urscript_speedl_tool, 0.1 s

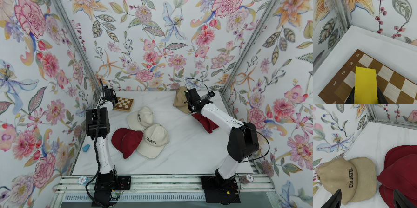R 296 669 577, 48 56 68, 56 40 -73, 70. L -376 796 717, -34 59 74, 91 0 42, 23. Camera 877, 0 77 64, 100 0 0

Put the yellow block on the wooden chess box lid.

speedl(in_tool([0.000, 0.000, 0.000, 0.00, 0.00, 0.00]), a=5) # right
rq_move(65) # right
speedl(in_tool([-0.021, 0.008, 0.023, 0.00, 0.00, 0.00]), a=5) # left
rq_move(255) # left
